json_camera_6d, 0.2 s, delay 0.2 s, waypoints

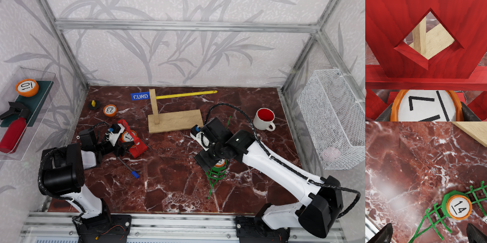R 88 130 839, -29 27 92, 72 -57 40, 87. L -249 76 999, 69 -32 65, 68 61 -42, 68. Camera 945, 1 -57 -82
{"right": {"position": [0.088, 0.130, 0.839], "rotation": [-0.628, -0.778, 0.026, 0.721, -0.568, 0.397], "gripper": 0.087}, "left": {"position": [-0.249, 0.076, 0.999], "rotation": [0.261, -0.726, -0.636, 0.676, 0.608, -0.417], "gripper": 0.068}}

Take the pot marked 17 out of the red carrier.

{"right": {"position": [0.088, 0.130, 0.839], "rotation": [-0.636, -0.772, 0.022, 0.711, -0.574, 0.406], "gripper": 0.089}, "left": {"position": [-0.254, 0.068, 0.980], "rotation": [0.264, -0.723, -0.639, 0.665, 0.616, -0.422], "gripper": 0.058}}
